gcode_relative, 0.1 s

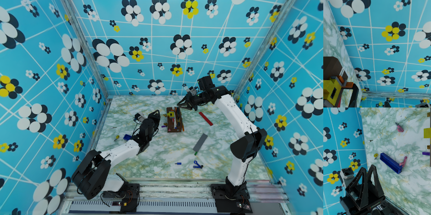R 389 -28 302, 16 80 -58, -9 -57 -82, 16. L 382 107 234, 96 -25 -15, 11 -14 98, 27. Camera -118 69 883, 64 1 -77, 1 -100 -1

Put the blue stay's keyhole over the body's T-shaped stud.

T1 G91 G1 X0.0 Y0.0 Z0.0 A0.0 B0.0 C0.0 S17.5
T2 G91 G1 X3.0 Y-3.8 Z0.3 A-1.1 B-0.5 C0.2 S27.6
